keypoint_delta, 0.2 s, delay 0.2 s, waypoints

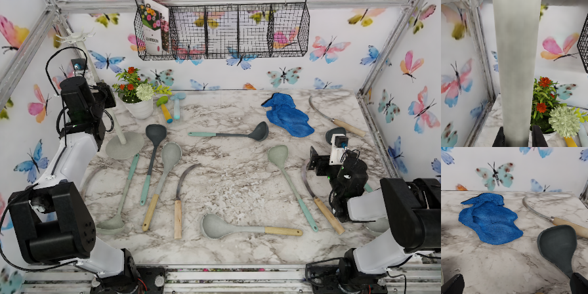R 337 730 485, 1 24 97, 100 -2 0, 93. L -379 535 600, -22 22 95, 97 1 23, 19. Camera 835, -2 83 56, 100 2 0

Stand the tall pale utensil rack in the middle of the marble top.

L520459488478470500514470508
